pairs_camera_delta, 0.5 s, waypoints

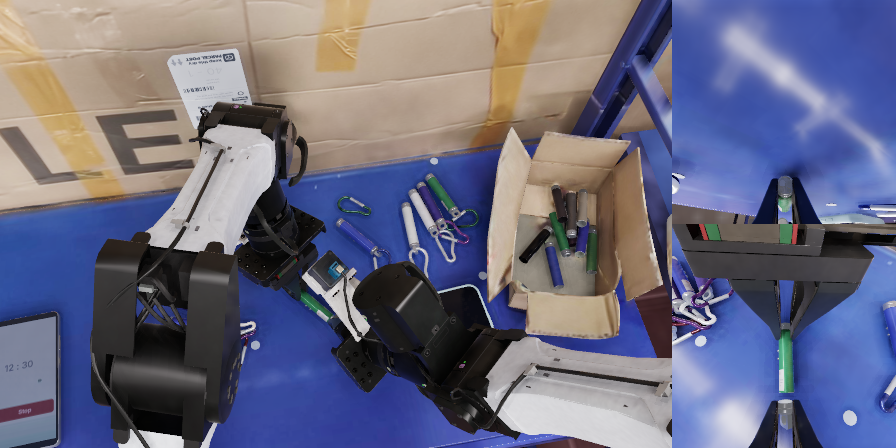R 5 116 752, -51 -7 86, 68 -65 35, 12. L -48 80 790, 23 69 69, 66 -63 41, 11. Camera 748, 0 -48 -88

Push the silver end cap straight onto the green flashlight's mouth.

R: position x=+3 y=+8 z=+11 rotation rx=-1.2 ry=+1.6 rz=-0.3 grip=-4 | L: rotation rx=-0.1 ry=+0.0 rz=+0.0 grip=-11
